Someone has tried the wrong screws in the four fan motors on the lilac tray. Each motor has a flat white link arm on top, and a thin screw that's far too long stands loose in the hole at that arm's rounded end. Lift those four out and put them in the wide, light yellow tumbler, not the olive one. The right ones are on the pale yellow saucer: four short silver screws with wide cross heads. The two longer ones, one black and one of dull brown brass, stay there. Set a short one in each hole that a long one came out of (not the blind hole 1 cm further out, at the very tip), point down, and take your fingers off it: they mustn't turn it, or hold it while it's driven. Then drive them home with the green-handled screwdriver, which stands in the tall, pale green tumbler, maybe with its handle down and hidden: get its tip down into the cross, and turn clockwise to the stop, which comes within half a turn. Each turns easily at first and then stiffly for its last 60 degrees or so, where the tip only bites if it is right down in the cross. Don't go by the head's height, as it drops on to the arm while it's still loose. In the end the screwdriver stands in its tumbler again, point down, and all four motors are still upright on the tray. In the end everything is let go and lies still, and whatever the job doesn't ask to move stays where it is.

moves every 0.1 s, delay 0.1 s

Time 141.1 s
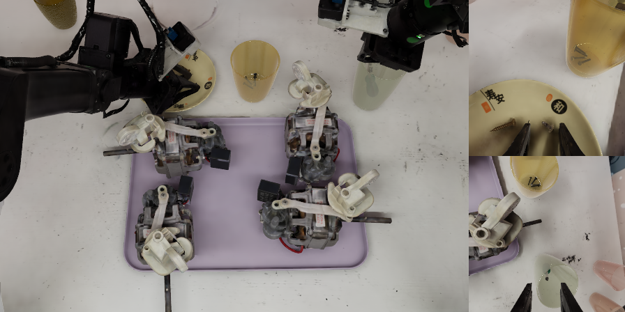C564 R550634363476592532524473593026 L486675376570559539549499413027

hold
hold
hold
hold
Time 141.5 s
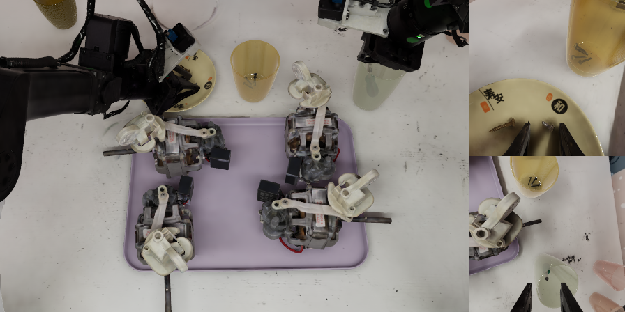C564 R550634363476592532524473593026 L486675376570559539549500413027

L499501501500499501495
L499501501500499501495
L499501501500499501494
L499501501500499501494
L498501501500499501494
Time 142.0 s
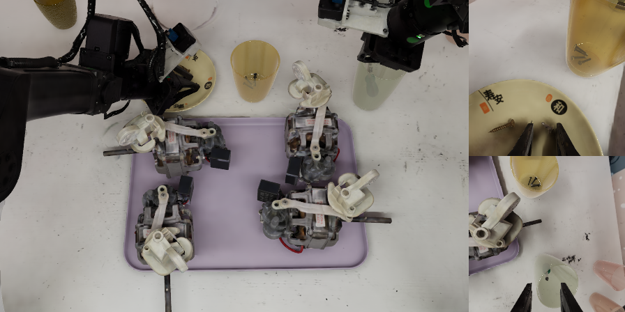C564 R550634363476592532524473593026 L486675376570559539549500413020

L498501501500500501495
L497501501
L496501501
L496500501
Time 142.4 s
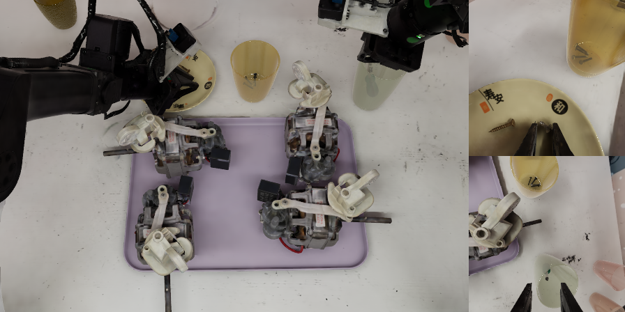C564 R550634363476592532524473593026 L486676376570559540549500413014

L495500501
L496500501
L497500500
L498500500
L498500500
L498500500
L498500500
L498500500
L498500500
L498500500
